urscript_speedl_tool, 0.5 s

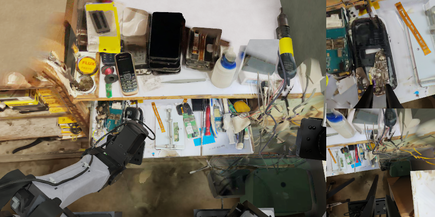R 278 541 129, 4 91 41, 99 0 -11, 16. L -92 844 170, 12 89 43, 98 -3 -21, 20. Camera 877, 0 95 31, 100 0 0

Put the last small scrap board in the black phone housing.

speedl(in_tool([0.000, 0.000, 0.000, 0.00, 0.00, 0.00]), a=5) # right
rq_move(211) # right
speedl(in_tool([-0.018, -0.006, 0.012, 0.04, -0.06, 0.02]), a=5) # left
rq_move(214) # left
